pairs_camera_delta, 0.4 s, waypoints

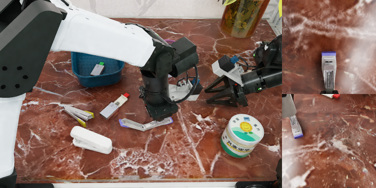R 199 4 687, -86 30 41, 4 -76 65, 38. L 52 61 648, 13 60 79, 33 72 -61, 7. Camera 571, 2 -65 -76

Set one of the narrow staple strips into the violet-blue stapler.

R: rotation rx=+0.1 ry=+0.0 rz=+0.0 grip=-1 | L: position x=+1 y=-1 z=+1 rotation rx=+0.0 ry=-0.3 rz=-0.4 grip=-3
